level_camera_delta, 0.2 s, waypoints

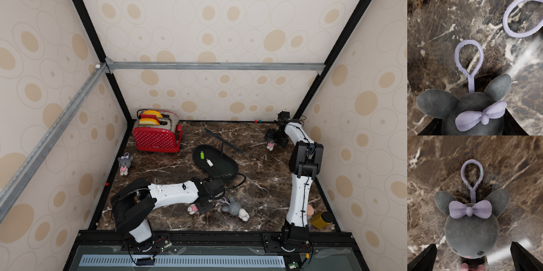R 448 850 677, 4 95 30, 84 13 -53, 88. L 9 855 303, 5 98 21, 49 16 -86, 57. Camera 893, 1 76 65, 100 -2 0

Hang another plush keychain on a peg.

R509511522506500499501 L505457513507502478489
